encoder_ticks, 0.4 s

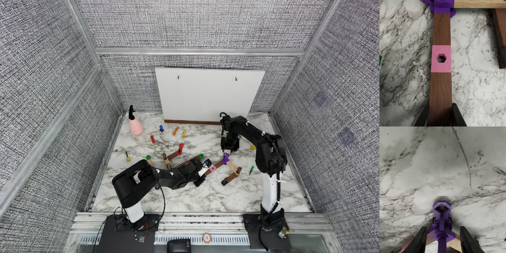R joints 19 122 98 -71 -2 30, 367 -171 54, -9 0 -100, -20 -98 1, 41. L joints -53 100 39 14 2 2, 235 -20 19, 37 -57 -73, -84 -55 0, 26. Camera -124 59 886, 64 0 -77, 0 -100 0
2264,3441,3167,1241,2026,2391,41,1448,3182,2495,2202,2073,2076,26

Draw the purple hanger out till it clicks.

2265,3454,3119,1309,2023,2399,40,1451,3192,2504,2192,2064,2074,0
